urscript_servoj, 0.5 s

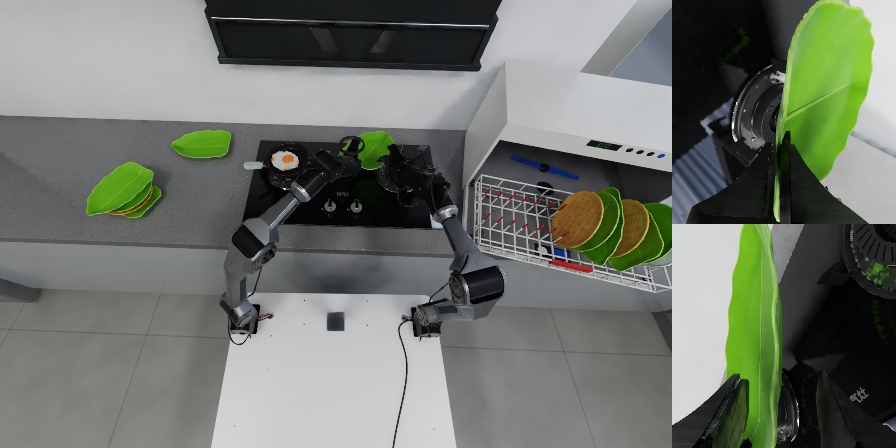R joints 15 82 -75 15 32 67, 412 -149 187, 76 35 -55, -45 -34 -83, 40. L joints -44 110 -118 6 55 -110, 403 -57 189, 60 -41 -69, 64 -26 72, 4. Camera -177 6 865, 48 0 -88, 1 -100 1
servoj([0.2679, 1.4366, -1.3076, 0.2671, 0.5522, 1.1615]) # right
rq_move(153) # right
servoj([-0.7651, 1.9115, -2.0508, 0.1099, 0.9645, -1.9274]) # left
rq_move(245) # left

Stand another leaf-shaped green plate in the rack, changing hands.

servoj([0.2758, 1.4715, -1.3171, 0.2880, 0.5046, 1.1495]) # right
rq_move(255) # left
